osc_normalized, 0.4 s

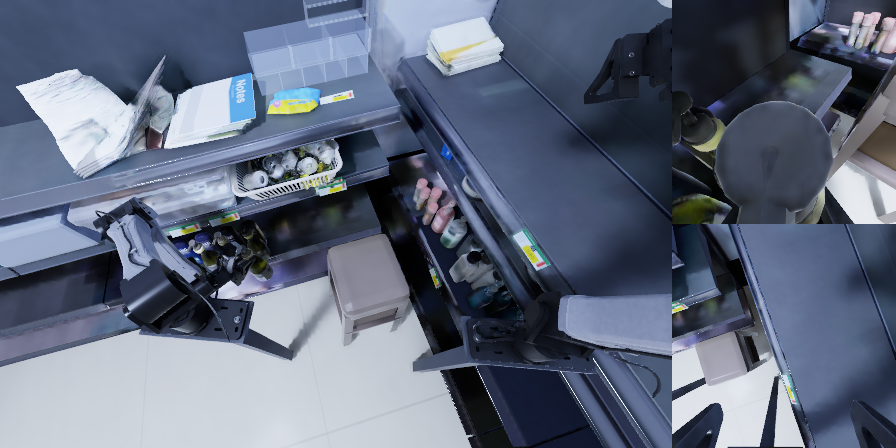R 277 -354 831, 48 -1 -88, 2 -100 2, 92. L 254 370 223, 79 -47 -40, -52 -85 -2, 36. Camera -84 -1 1078, 49 8 -87, 8 -100 -5

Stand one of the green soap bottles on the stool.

[0.000, 0.000, 0.000, 0.000, 0.000, 0.000, -1.00, 0.131, -0.290, 0.003, 0.018, -0.013, -0.255, 1.00]
